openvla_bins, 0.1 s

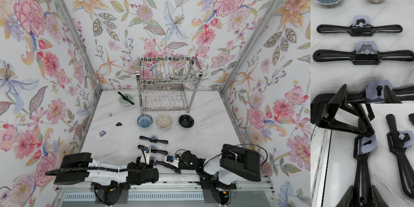R 70 380 816, -84 20 50, 17 -78 60, 26. L -40 340 810, 25 -17 95, 96 16 -23, 52. Camera 887, 1 -62 -78

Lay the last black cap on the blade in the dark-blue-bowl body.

128 128 128 128 128 128 0 120 121 134 124 125 128 163
